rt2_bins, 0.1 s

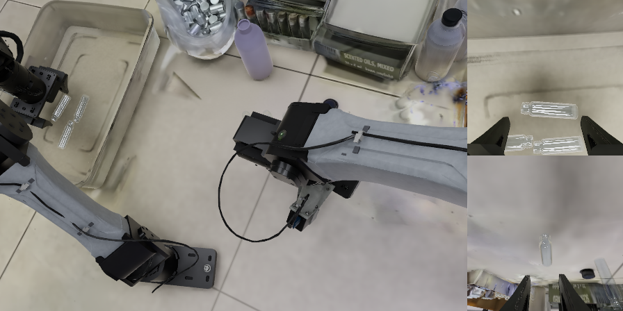R 188 -7 58, 29 -22 -93, 51 86 -5, 33. L 319 622 35, 7 19 -98, 97 -26 2, 81. Camera -8 -12 696, 30 28 -91, 10 -96 -26

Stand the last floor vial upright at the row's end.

0 128 128 128 128 128 128 164 127 128 131 117 125 152 28
